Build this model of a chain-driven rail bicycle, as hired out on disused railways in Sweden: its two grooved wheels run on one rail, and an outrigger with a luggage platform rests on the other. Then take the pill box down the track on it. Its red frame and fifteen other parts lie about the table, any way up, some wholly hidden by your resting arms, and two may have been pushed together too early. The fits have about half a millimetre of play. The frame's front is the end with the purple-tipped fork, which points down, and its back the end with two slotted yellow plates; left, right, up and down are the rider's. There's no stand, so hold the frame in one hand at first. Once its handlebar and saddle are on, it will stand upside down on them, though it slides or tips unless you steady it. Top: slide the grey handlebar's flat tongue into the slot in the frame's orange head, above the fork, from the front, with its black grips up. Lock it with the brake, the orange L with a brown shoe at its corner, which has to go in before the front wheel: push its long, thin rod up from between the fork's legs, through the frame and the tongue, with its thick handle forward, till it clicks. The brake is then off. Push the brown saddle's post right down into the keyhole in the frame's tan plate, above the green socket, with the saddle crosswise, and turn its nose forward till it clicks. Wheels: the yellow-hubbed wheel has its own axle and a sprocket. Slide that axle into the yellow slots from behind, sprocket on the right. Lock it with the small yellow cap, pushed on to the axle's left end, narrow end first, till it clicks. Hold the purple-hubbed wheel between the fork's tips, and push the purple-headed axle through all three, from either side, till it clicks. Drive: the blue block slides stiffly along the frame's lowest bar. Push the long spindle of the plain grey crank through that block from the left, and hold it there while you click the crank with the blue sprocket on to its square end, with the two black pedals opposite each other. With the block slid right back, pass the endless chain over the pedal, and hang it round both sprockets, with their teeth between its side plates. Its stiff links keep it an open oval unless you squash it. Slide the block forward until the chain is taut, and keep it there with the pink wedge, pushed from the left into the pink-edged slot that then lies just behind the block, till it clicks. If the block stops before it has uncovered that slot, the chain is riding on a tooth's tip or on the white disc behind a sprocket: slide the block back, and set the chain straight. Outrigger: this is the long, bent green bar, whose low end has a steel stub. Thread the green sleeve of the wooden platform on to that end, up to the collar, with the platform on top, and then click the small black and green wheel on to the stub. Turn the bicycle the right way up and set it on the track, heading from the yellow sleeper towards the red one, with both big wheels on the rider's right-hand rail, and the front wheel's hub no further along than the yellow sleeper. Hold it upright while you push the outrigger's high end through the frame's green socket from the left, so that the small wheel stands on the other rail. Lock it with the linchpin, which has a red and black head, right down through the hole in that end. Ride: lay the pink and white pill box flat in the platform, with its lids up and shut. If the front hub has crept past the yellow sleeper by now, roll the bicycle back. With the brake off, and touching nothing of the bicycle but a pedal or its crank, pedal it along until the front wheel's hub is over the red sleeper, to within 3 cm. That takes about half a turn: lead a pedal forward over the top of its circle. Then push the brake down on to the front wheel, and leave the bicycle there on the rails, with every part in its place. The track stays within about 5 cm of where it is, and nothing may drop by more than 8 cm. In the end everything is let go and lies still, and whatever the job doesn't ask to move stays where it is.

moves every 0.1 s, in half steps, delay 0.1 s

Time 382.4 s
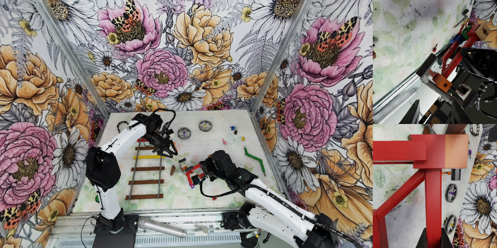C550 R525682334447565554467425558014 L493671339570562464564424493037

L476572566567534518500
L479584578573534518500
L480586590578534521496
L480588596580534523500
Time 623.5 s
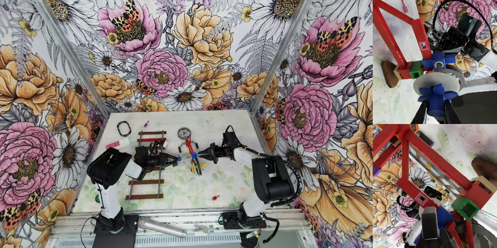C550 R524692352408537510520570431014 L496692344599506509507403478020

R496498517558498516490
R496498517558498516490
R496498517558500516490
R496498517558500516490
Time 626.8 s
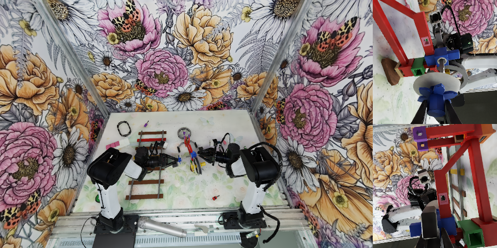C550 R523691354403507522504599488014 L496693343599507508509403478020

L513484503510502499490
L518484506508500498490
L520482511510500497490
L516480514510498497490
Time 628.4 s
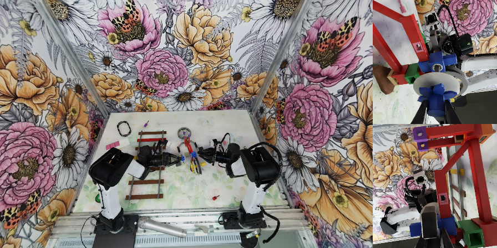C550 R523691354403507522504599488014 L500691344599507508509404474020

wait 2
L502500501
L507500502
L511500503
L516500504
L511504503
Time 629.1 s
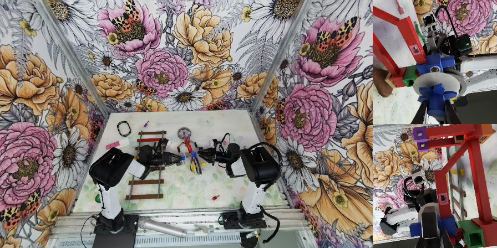C550 R523691354403507522504599488014 L501691345599506508508404473020

L511504503
L511502503
L509502502
L506500500
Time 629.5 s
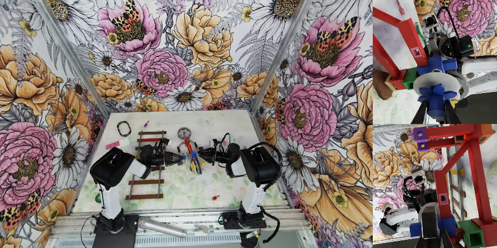C550 R523691354403507523504599488014 L503691345599507509509404473020

hold
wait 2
R497502495498496501490 L506498500501502498490
R493502487498492501490 L509496502
R490500484498492501490 L511494501503500497490
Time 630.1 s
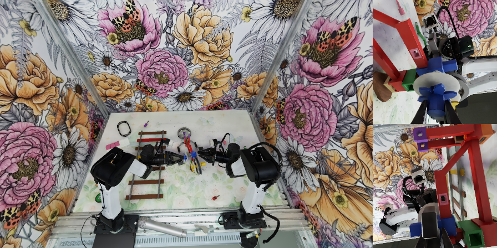C550 R523691354403507523504599488014 L504691346599507508509404473020

R489500480498490501490 L510490499
R489500482498490501490 L510492497
R489500482498490501490 L510494497
R489500482498490501490 L508494498
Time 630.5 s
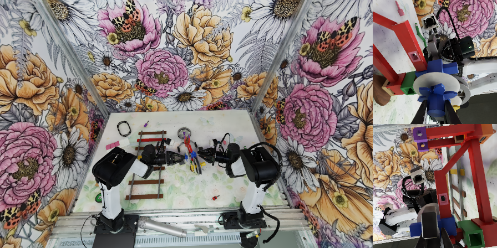C550 R522691354403507522504599488014 L505691346599507509509404472020

R491500482498490501490 L508496500
R495502489498494501490 L503496497
R498502494498498501490 L497498497
R502502499 L495498497498502499490
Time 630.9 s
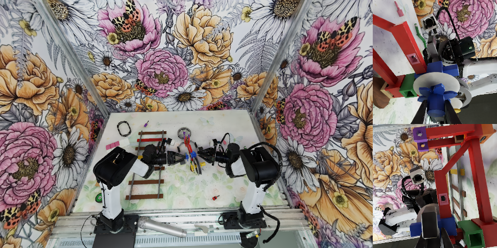C550 R522691354403507522504599488014 L506691346599506509509404472020

R505502503500502500490 L493500496
R504502501 L493500496
L493500496
L495500495
L494500493
L496500493
L496500493
L496500493
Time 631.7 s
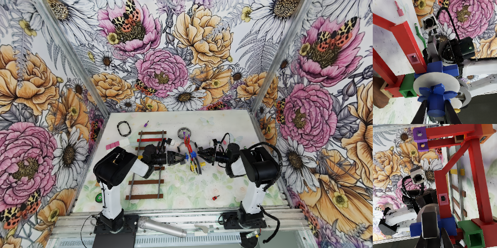C550 R522691354403507522504599488014 L506691346599506509508404473020

L498500492
L498500494
L500500494
L500500494
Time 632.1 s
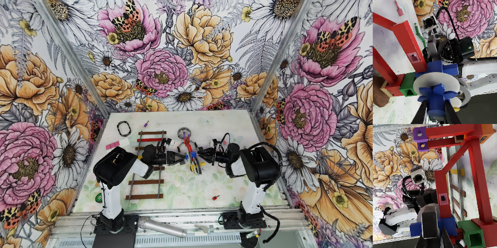C550 R522691354403507522504599488014 L506691346599506509508404473020

L501500496
hold
hold
hold
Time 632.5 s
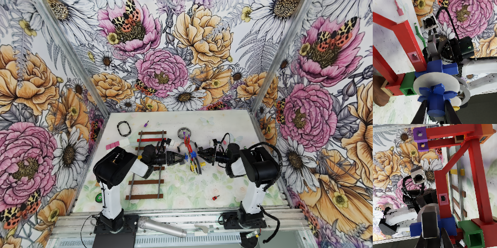C550 R522691354403507522504599489014 L505691346599506509508404473020

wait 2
L506500500
L513500503
R496502493498496501490 L522496507
R493502487498492501490 L533494508502500499490
R487500483496490501490 L533492508503500503490
R486500477496486501490 L531490507502498508490
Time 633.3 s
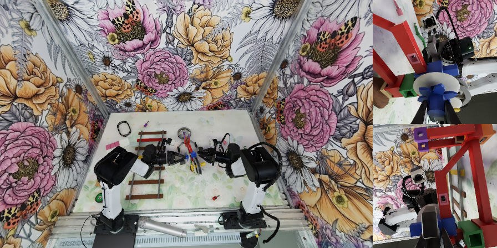C550 R522691354403507523504599489014 L507691347600506508508404473020

R489500480496488501490 L522490505503494503490
R489500480496488501490 L519490503501490498490
R489500480496488501490 L515490502504494493490
R489500480496488501490 L513490501505500488490
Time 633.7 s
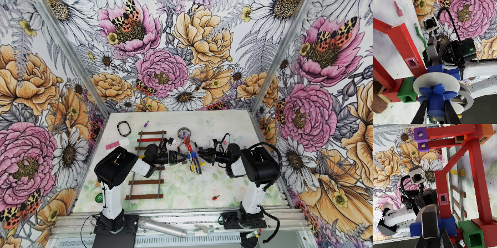C550 R523691354403507523504599489014 L508691347599507509509404473020

R489500480496488501490 L511490501505502495490
R489500480496488501490 L511488501502502501490
R495502489496494501490 L509492502
R499502498498498499490 L504496501499502504490
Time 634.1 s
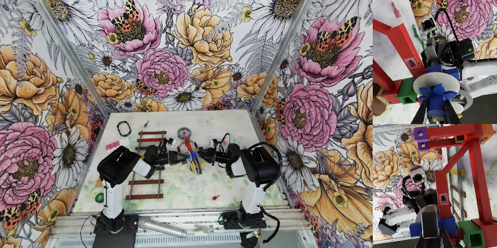C550 R522691354403507523504599489014 L508691347599504509507404472020

R502502501 L502498499
R505502503498502499490 L500500500
R505502503
R505502503
R505502503
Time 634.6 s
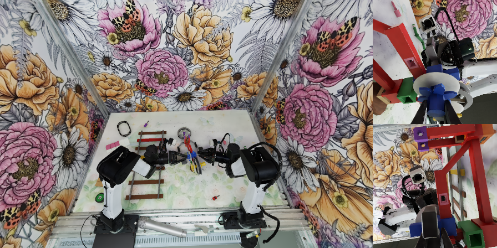C550 R522691354403507523504599489014 L508691347600504508507404471020

R505502503
R505502503
R505502503
R505502503
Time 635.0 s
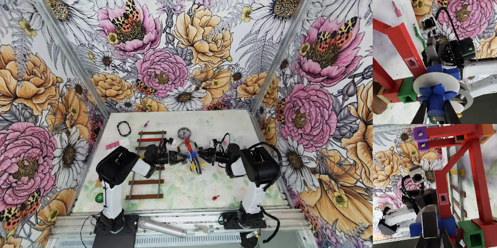C550 R522691354403507523504599489014 L508691347599506508508404472020

R505502503
R505502503
R505502503
R504492507504502501490 L496496507500496500490
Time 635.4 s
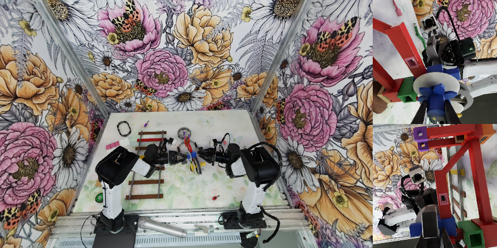C550 R522691354403507523504599489014 L508691347599506508508404472020

R503480510511504501490 L491494515502494499490
R505480511511504501490 L491496515502494499490
R505478513513504501490 L491496515504494499490
R505480513511504501490 L494496510504494499490
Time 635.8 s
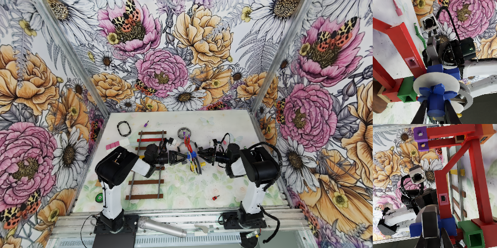C550 R522691354403507523504599489014 L508691347599506508508404472020

R505482513509504502490 L494496508501496498490
R503486510507504502490 L497498505
R499488504504502501490 L499498504501498498490
R499492502 L501498502
R499494502502500501490 L499498502
R499494502 L499498502
R499494502 L499498504
R499494502 L499498504
R501494502 L499498504
R501494502 L499498504
R501494502 L499498502
R501494502 L499498502
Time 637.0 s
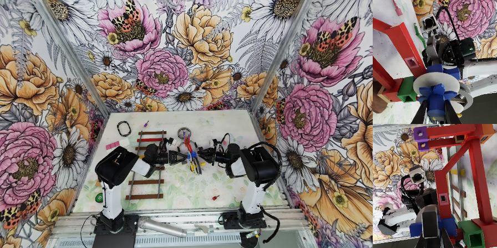C550 R522691354403507523504599489014 L508691347599506508508404472020

R501494502 L499498502
R501494502 L499498504
R501494502 L499500504
R501494502 L499498504
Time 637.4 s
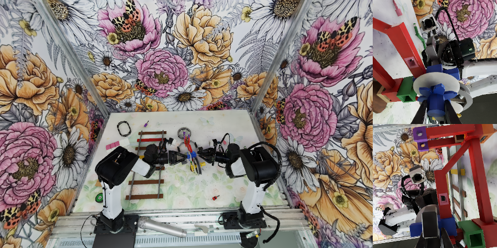C550 R522691354403506522504599488014 L508691347599506508508404472020

R501494502 L499500504
R501494502
R501494502
R501496502
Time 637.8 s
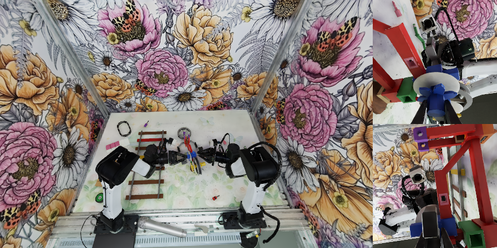C550 R522691354403506523504599489014 L508691347599505509507404472020

R501496502
R500496500
R500496500
R500496500
R500496500
R500496500
R500496500
R500496500
R500496500
hold
R501496496502502499490 L499500498501502502490
R500496494 L501500496501504502490
R503498487502506499490 L502500491501508502490
R505498480502510499490 L503500487498512501490
R507496471500514500490 L505500480498516501490
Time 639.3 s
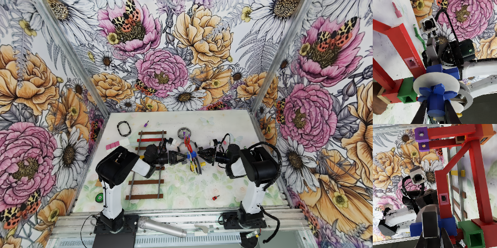C550 R523691354403506525504599490014 L508691347600505508508405471020

R507498469498514501490 L507498478498518501490
R507498469498514501490 L507498478498518501490
R506498474498512501490 L505498480501518502490
R505498478496510501490 L506498484501516502490
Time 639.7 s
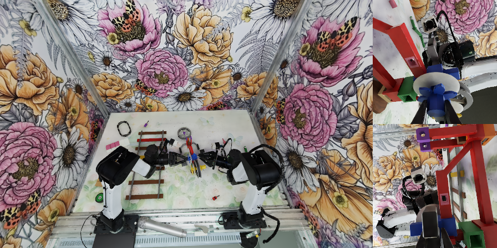C550 R524691349405506532503600491014 L509691344600505502506404471020

R505498480496510501490 L507498486501514502490
R503498481496510501490 L505498486498514501490
R503498481496508501490 L505498486498514501490
R504498483496506501490 L505498486498512501490
